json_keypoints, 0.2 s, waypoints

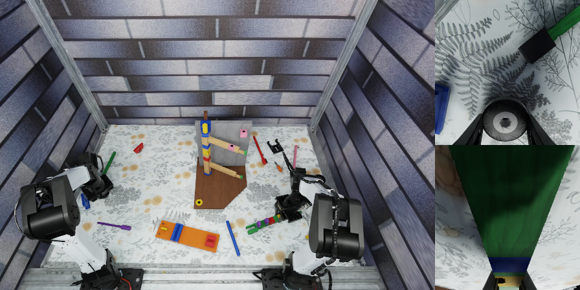R 214 -300 16, -8 25 -96, -94 -33 -1, 22. L 325 444 13, 18 18 -97, 71 -71 0, 47. Camera -122 -53 875, 64 0 -77, 0 -100 0
{"right": {"points": [223.6, -329.9, 131.8, 233.7, -293.0, 16.2, 194.4, -306.9, 15.8]}, "left": {"points": [302.6, 421.6, 129.3, 348.6, 419.9, 13.4, 300.8, 467.5, 13.4]}}

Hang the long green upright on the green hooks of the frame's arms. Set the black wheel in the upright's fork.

{"right": {"points": [222.4, -329.2, 138.9, 220.4, -295.7, 23.2, 201.6, -302.4, 23.3]}, "left": {"points": [301.6, 421.4, 137.3, 330.6, 434.0, 20.9, 313.3, 451.2, 21.0]}}
